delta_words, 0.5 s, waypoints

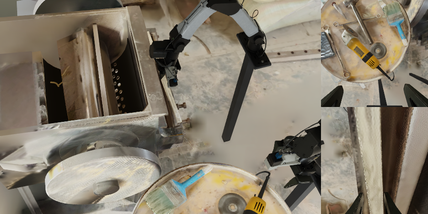R 16 1487 1064, -22 97 -10, -94 -24 -22, 32. L 356 1112 451, -47 87 -17, -30 3 95, 92. Camera 1433, 0 85 52, 100 0 0

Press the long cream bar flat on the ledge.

R down 1 away 6 tipaway 3 ccw 1 tipleft 1 open 7 L right 0 tipaway 0
